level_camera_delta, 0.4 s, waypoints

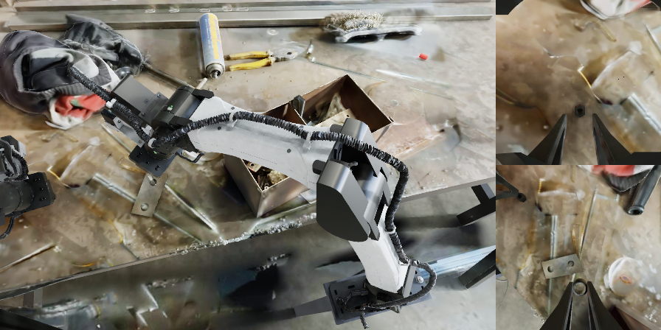R -175 584 316, -40 89 23, 47 -2 88, 19. L -424 652 261, -16 88 45, 94 0 33, 37. Camera 700, 3 89 46, 100 -4 0

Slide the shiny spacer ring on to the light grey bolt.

R492509493499498500495 L500500500500500500499
